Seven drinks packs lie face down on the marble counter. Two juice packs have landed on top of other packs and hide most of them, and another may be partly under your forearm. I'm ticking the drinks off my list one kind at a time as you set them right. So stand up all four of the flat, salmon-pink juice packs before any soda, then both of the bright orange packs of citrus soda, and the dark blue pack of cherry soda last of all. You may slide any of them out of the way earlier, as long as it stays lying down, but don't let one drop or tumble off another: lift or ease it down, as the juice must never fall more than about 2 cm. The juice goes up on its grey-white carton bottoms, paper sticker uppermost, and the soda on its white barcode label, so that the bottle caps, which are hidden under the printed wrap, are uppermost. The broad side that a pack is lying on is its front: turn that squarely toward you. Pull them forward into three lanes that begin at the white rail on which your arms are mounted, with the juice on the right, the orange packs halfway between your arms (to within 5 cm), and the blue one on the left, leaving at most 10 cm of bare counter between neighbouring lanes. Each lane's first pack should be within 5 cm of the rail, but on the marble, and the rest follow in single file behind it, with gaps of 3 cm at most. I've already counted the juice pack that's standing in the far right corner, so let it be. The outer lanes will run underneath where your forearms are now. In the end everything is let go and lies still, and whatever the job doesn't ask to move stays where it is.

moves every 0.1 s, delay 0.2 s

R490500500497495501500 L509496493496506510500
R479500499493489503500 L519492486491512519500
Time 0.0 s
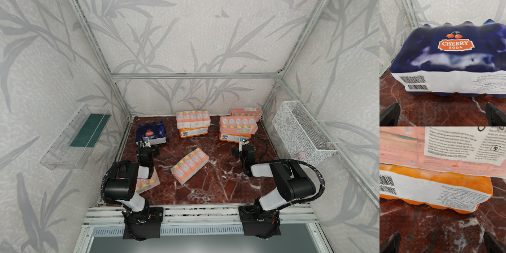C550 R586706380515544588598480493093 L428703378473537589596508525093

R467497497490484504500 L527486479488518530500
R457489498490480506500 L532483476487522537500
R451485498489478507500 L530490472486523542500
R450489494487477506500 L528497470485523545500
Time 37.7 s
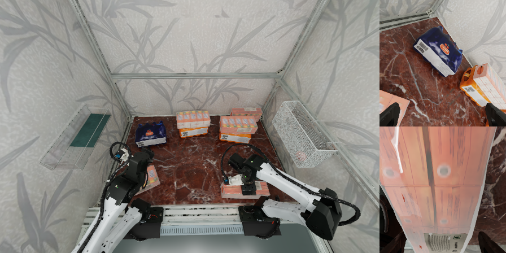C550 R574697311518598500504499600081 L439661340479550584559438552094

R515476538514523511500 L563492539494519503500
R513482545517524512500 L570490540496520503500
R511485551520524514500 L573489540497521502500
R510488557522524516500 L577493538498521503500
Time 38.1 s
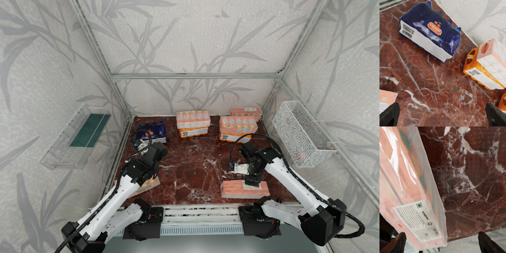C550 R580689321512599508529489595081 L455667350487562578573453550094

R510490560523523517500 L576493537499521503500
R511493562523523518505 L578495535500521503500
R513495563523523519505 L578497535501520504500
R515497564524522520506 L578498534503520504500
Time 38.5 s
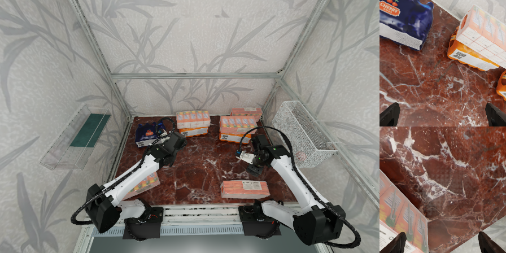C550 R587688336505597524555477581082 L478670362498568574585463537094

R517495566525522522500 L579499533504520504500
R519492568527521524505 L578499532506519504500
R521489570529520525500 L579498531507519504500
R522486570531517526500 L580499531509518504500
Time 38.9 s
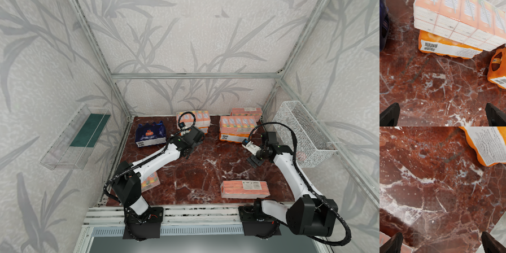C550 R594691352498591541576475560089 L502675373506569572593471521094

R522482571533516527500 L580499531511518504500
R521478571534513528500 L579499531513517503500
R520475571536512528500 L577499532515517503500
R513472569536509528500 L573497533516517502500
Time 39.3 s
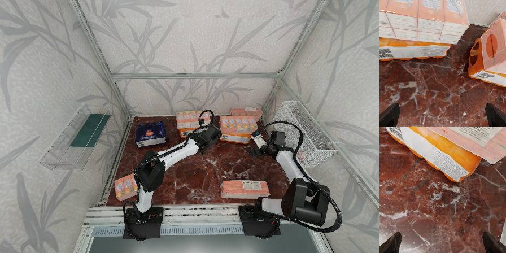C550 R603694369490579560591483537091 L527681382514566574597477502094

R507469567536507527500 L569496534517517502500
R498464562533504524500 L559493532516515500500
R493461557531502522500 L552491530515515499500
R493461541525501515500 L535487519511511498500
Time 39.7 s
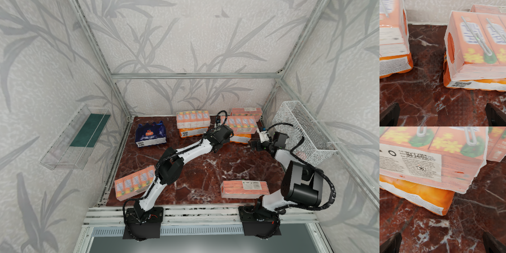C550 R608696386482559578597499523091 L549687392523559577597483484094

R494464527519500510500 L522483511508508497500
R495467516514499506500 L512480505505505496500
R496473511511498504500 L511479504505504495500
R496478508509498503500 L510480504504504495500
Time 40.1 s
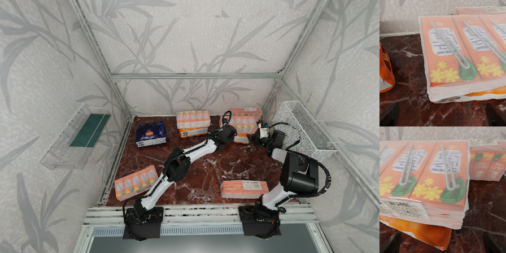C550 R608693396479544588598509519091 L557690397528554579596488474094

R496480507508498502500 L510480504504503495500
R497483506506498502500 L508483503503503495500
R498488504504498501500 L505488502502502497500
R499491503503499500500 L502496501
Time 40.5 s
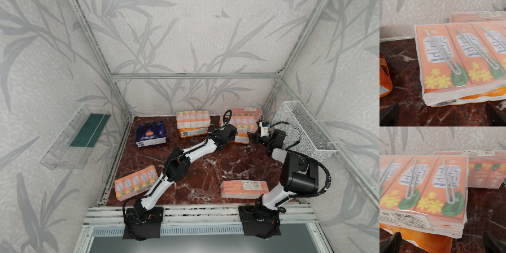C550 R607689397478538590597510520091 L559687398531551580595486472094

R500493503 L500498501
R501494503 L499498501
R501496502
R501496502 L498501500
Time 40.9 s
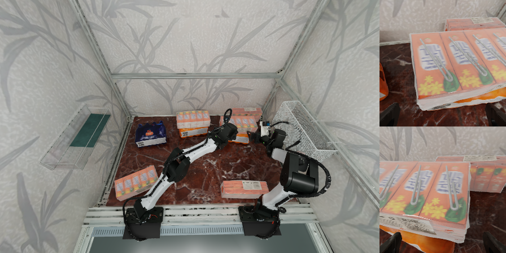C550 R606688398476536590597511521091 L560685398534549580594484470094

R501496502 L498501500
R501497502 L498502500
L498502500
hold
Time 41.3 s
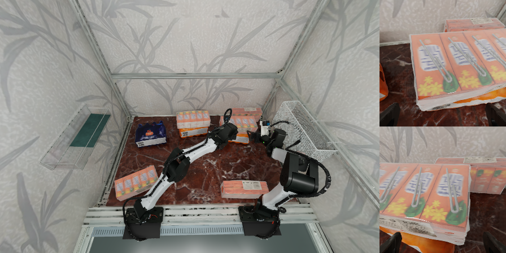C550 R606687398476535590597511522091 L561684398534549580594484470094

hold
hold
hold
hold
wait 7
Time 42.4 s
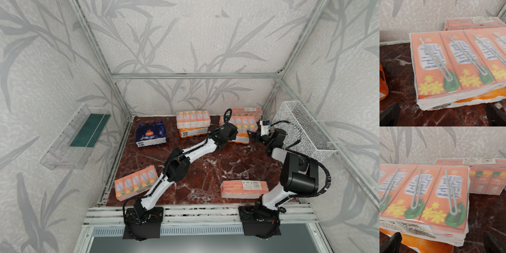C550 R606687398476535591597510521091 L560685398534550580594485470094

hold
R495503500500497501500 L506501501500499499500
R490505502500494502500 L512504502
R490505502500494502500 L511503503
R486507501500492503500 L513508501
R485509499499492503500 L513514498
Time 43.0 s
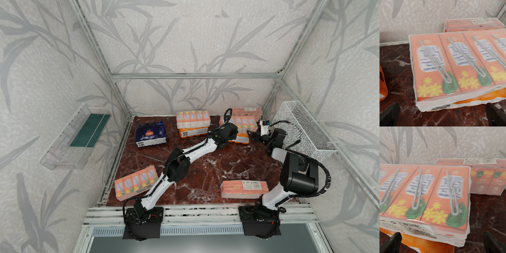C550 R606687398475535590597511522091 L561684399534549580594484470094

R485509498500492503500 L515514497
R487508498500493502500 L513513497
R488508498500493502500 L510510496499500500500
R488508497499493502500 L509507496499501499500
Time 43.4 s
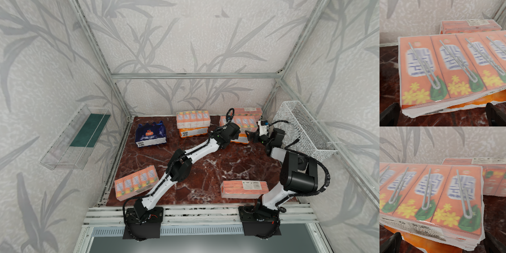C550 R603687398470534589595512527091 L565685399535548580594484469094

R488508497499492503500 L511506494
R486508496499492503500 L513505493499503498500
R486508496499492503500 L513505493499503498500
R487508496499492503500 L513505493499503498500
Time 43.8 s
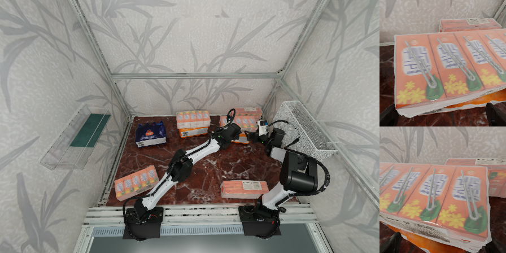C550 R602687398468534589595513529091 L566685399534549580594484470094

R487508496499492503500 L513505493499503498500
R487508496499492503500 L513505493499503498500
R487508496499492503500 L513505493499503498500
R487508496499492503500 L511505494499502498500
R487508496499492503500 L511504494499503498500
R487507496499493503500 L510504494499503498500
R487507496498494503500 L510504493499504498500
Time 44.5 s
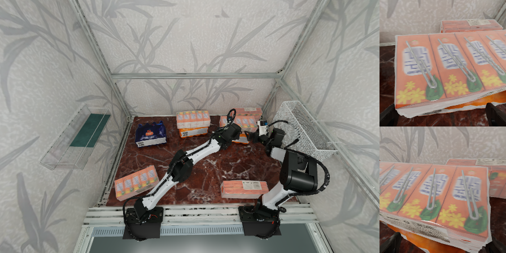C550 R602687399467533588595512530091 L566685399533548581594484471094

R487507496498494503500 L510504493499504498500
R487507495497494503500 L510504494499504498500
R480506493498490504500 L517498489500506496500
R472505490498486506500 L525492484500508494500
R472503488499486506500 L525489482501509493500
R472501487500487505500 L526486480501510493500
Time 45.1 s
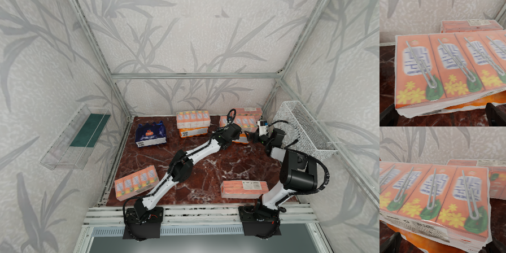C550 R602687399467533588594512531092 L566685399533548581594484471094

R471501480500489505500 L525484474502512493500
R469500473501491505500 L524483468502514492500
R469499468500492505500 L523482464501516493500
R469499469499493505500 L523482462500517493500
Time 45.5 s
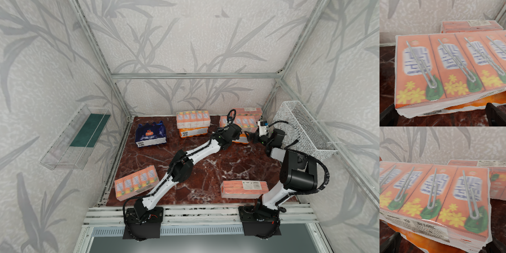C550 R602687398466531589594511532092 L566685399533547582594484471094

R470499474499493505500 L525482461499517494500
R472499480499493505500 L526482464499516494500
R473499482499493504500 L526481464499516494500
R473499482499493504500 L526482463498516494500
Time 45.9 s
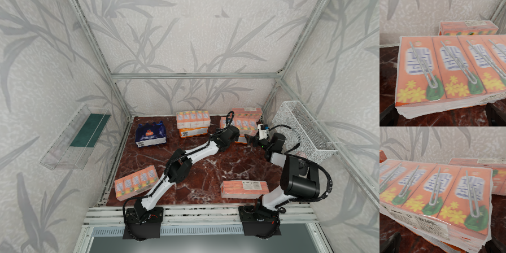C550 R600687392468531590595511530092 L564685397536545582593484468094

R472499481499494504500 L525481462498517494500
R472499481499494504500 L525481461498517494500
R472498481500494504500 L525482461498517494500
R473498485500493504500 L526481463498516494500
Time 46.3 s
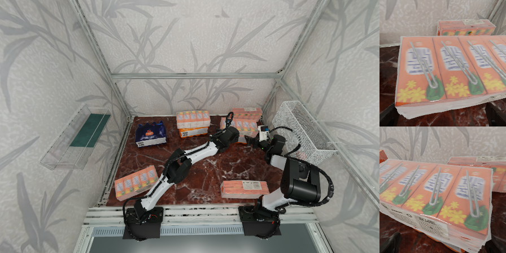C550 R600687389471531590596511527092 L564685395538545581593484466094

R474498488500492504500 L526482465498515494500
R475498490500491504500 L527482467498515494500
R474498490500491504500 L527481467498515494500
R474498490500491504500 L527481467498515494500
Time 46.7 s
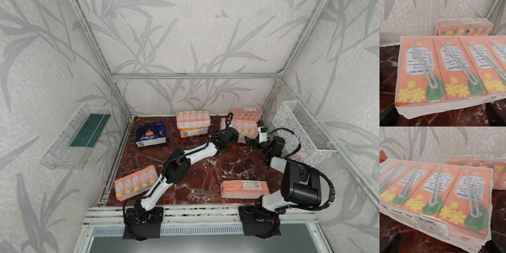C550 R599687387472531591596511525092 L564685394539545581592484465094

R475498490500491504500 L527481467498515494500
R475498490500491504500 L527481467498515494500
R474498490500491504500 L527481467498515494500
R474498487500491504500 L526481464498515494500
R474498484500491504500 L525481461498515494500
R473498484500491504500 L525481460498515494500
R474498486500490504500 L526481462497515495500
R474498489500490504500 L526481465498514494500
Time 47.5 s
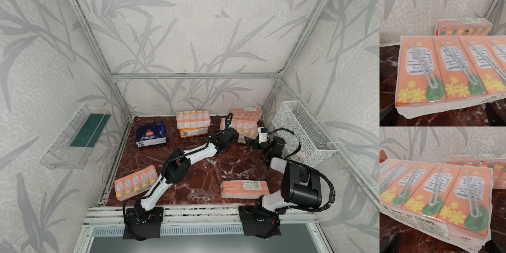C550 R599687386473531591596511525092 L564686393539544581592484464094

R474498489500490504500 L526480467498514494500
R474498489500490504500 L526480467498514494500
R474497489500490504500 L526480467498514494500
R474498489500490504500 L526480467498514494500
R474497489500490504500 L526480467498514494500
R474498489500490504500 L526480467498514494500
R481500490499493503500 L517486474497510497500
R488503491498497503500 L507493482497507499500
R497504493498501502500 L497498488497503502500
R505505494498505500500 L487502495497499505500
R516501493498506500500 L475499498497498505500
R527496492498508500500 L464496500497496506500
R527494484500506491500 L451486496496497508500
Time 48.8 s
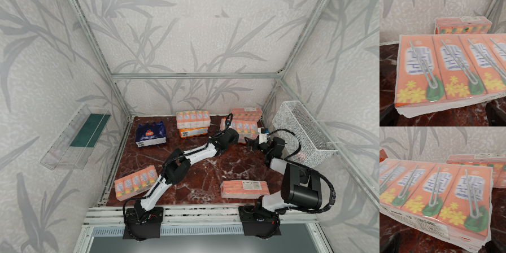C550 R599687386473531591596511524092 L563686392540545580592484463094

R523489479504505482500 L440466496497495509500
R510486476508503469500 L427449500498495509500
R502492473509504460500 L418442504498496510500
R498502477507507455500 L409452511497496511500
